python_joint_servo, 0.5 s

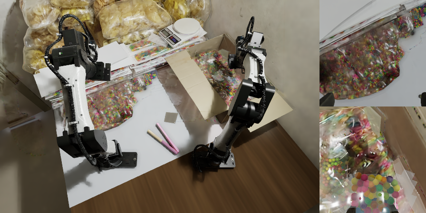R joints -19 103 89 -42 -9 -16, 449 -356 180, 57 -4 -82, -1 -100 4, 33. L joints 12 77 98 -84 5 12, 274 276 306, 46 0 -89, 0 -100 -1, 94. Camera -198 8 896, 48 2 -88, 1 -100 -1
right.servo_j([-0.325, 1.799, 1.556, -0.737, -0.149, -0.281])
right.gripper.move(0.033)
left.servo_j([0.216, 1.343, 1.707, -1.468, 0.092, 0.202])
left.gripper.move(0.094)

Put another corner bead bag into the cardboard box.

right.servo_j([-0.341, 1.869, 1.313, -0.455, -0.188, -0.287])
right.gripper.move(0.028)
